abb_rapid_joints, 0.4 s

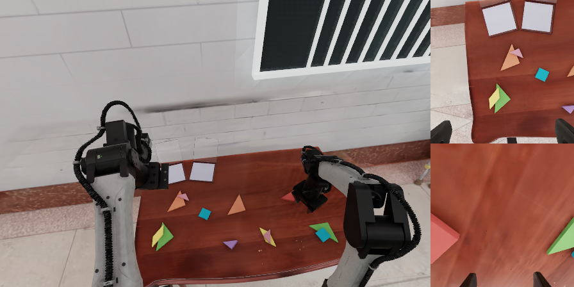R joints -2 105 73 -58 1 56, 324 -246 55, -2 -1 -100, -85 -53 2, 49. L joints 13 77 97 -83 5 10, 277 277 308, 46 1 -89, 2 -100 0, 94. Camera -93 75 824, 70 1 -71, -1 -100 -2
T_ROB_R: MoveAbsJ [-2.3,105.4,72.7,-58.3,0.7,55.5], vmax, fine, tool0;
T_ROB_R: g_MoveTo 49.3;
T_ROB_L: MoveAbsJ [12.7,76.9,97.2,-83.1,5.5,10.3], vmax, fine, tool0;
T_ROB_L: g_MoveTo 94.0;

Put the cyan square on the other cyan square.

T_ROB_R: MoveAbsJ [-12.7,81.6,44.1,-45.0,3.2,46.6], vmax, fine, tool0;
T_ROB_R: g_MoveTo 50.5;
